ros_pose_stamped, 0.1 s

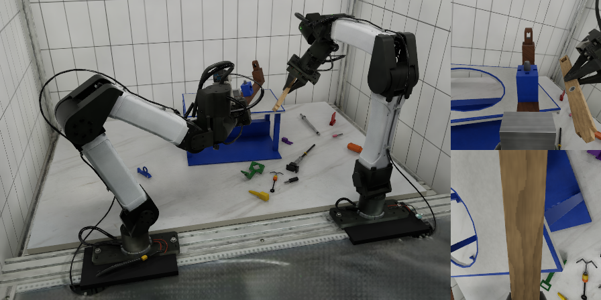R 349 -187 242, 36 42 -83, -43 -72 -55, 12. L 220 3 266, 86 -51 -1, -49 -83 26, 24. Camera -759 259 685, 85 -19 -49, -22 -98 0
right_pose: {position: {x: 0.3486, y: -0.1865, z: 0.2417}, orientation: {x: -0.919, y: 0.268, z: -0.120, w: 0.263}}
right_gripper: {position: 0.0116}
left_pose: {position: {x: 0.2198, y: 0.0026, z: 0.2655}, orientation: {x: 0.703, y: -0.093, z: 0.649, w: 0.273}}
left_gripper: {position: 0.0239}

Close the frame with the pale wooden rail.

right_pose: {position: {x: 0.3623, y: -0.1522, z: 0.3173}, orientation: {x: -0.874, y: 0.227, z: -0.180, w: 0.391}}
right_gripper: {position: 0.0000}
left_pose: {position: {x: 0.2198, y: 0.0026, z: 0.2654}, orientation: {x: 0.704, y: -0.093, z: 0.649, w: 0.273}}
left_gripper: {position: 0.0000}
